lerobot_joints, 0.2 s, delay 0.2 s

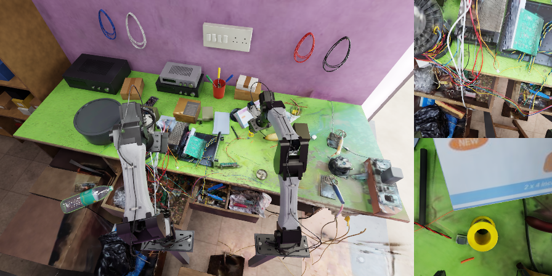R joints 6 135 123 -60 -7 -22, 528 -154 82, 29 15 -95, 48 -88 1, 54. L joints 14 78 99 -85 7 11, 274 278 302, 45 -1 -89, 2 -100 2, 92. Camera -157 48 983, 56 4 -82, 4 -100 -2
{"right_j1.pos": 6.0, "right_j2.pos": 135.4, "right_j3.pos": 123.2, "right_j4.pos": -60.4, "right_j5.pos": -7.0, "right_j6.pos": -21.6, "right_grip.pos": 59, "left_j1.pos": 13.9, "left_j2.pos": 77.8, "left_j3.pos": 98.5, "left_j4.pos": -85.0, "left_j5.pos": 6.8, "left_j6.pos": 11.4, "left_grip.pos": 100}

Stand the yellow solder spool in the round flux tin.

{"right_j1.pos": 6.3, "right_j2.pos": 136.1, "right_j3.pos": 122.7, "right_j4.pos": -59.1, "right_j5.pos": -6.8, "right_j6.pos": -21.5, "right_grip.pos": 58, "left_j1.pos": 13.9, "left_j2.pos": 77.8, "left_j3.pos": 98.5, "left_j4.pos": -85.0, "left_j5.pos": 6.8, "left_j6.pos": 11.4, "left_grip.pos": 100}
